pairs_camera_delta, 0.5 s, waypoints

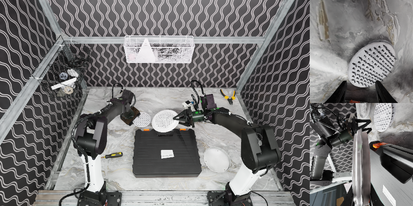R 112 88 841, -95 18 25, 30 69 65, 21. L -121 101 983, 25 40 88, 64 -75 16, 49. Camera 879, 0 -64 -77

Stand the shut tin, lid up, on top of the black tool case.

R: position x=-81 y=+62 z=-66 rotation rx=+5.0 ry=-0.2 rz=+4.1 grip=-10 | L: position x=+1 y=+0 z=+1 rotation rx=-0.3 ry=+0.2 rz=+0.2 grip=-1
